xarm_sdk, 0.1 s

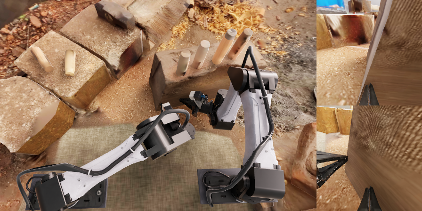R 361 -134 56, 41 89 -19, 91 -41 6, 0. L 336 -36 55, 95 30 -10, 31 -95 0, 0. Camera 53 -4 784, 37 -2 -93, -3 -100 1
right.set_servo_cartesian([361.3, -133.8, 56.0, 161.2, -78.6, 84.3])
right.set_gripper_position(0)
left.set_servo_cartesian([336.4, -35.9, 55.3, -180.0, -84.1, 17.8])
left.set_gripper_position(0)

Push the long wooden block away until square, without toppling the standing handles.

right.set_servo_cartesian([361.3, -130.8, 38.2, 179.7, -77.7, 64.7])
left.set_servo_cartesian([332.1, -56.2, 31.8, -178.1, -80.0, 9.7])
